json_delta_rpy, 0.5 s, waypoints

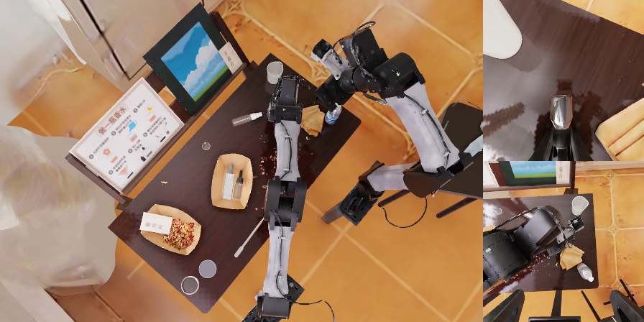R 273 -278 303, 47 -2 -88, -3 -100 1, 92. L 369 -270 15, 21 -44 -87, -90 -43 0, 18. Camera 128 215 1230, 18 -20 -96, -75 -67 0

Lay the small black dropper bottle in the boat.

{"right": {"position": {"x": -0.1, "y": 0.1, "z": 0.0}}, "left": {"position": {"x": -21.7, "y": 66.7, "z": 58.9}, "rotation": {"roll": 0.7, "pitch": 0.0, "yaw": 0.8}, "grip": 0.00}}
